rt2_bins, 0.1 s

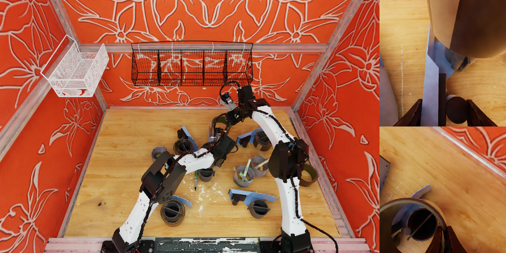R 562 -123 128, 44 36 -82, 64 -77 0, 7. L 434 -52 48, 72 -4 -69, -6 -100 -1, 53. Camera -126 68 894, 64 0 -77, 0 -100 0

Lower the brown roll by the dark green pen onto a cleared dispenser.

0 131 128 122 125 126 130 255 128 128 128 128 128 128 221
